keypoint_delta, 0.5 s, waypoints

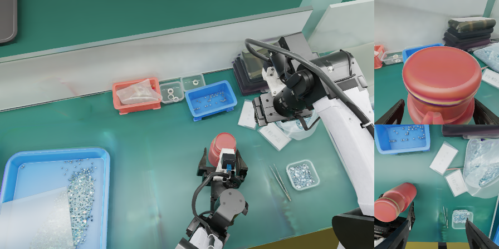R 208 600 279, -2 98 18, 98 -1 21, 72. L 96 733 223, 7 20 98, 100 3 -8, 84. Camera 810, 0 92 39, 100 0 0

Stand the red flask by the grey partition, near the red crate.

R500503501504500498495501496 L505501508503501501494505500
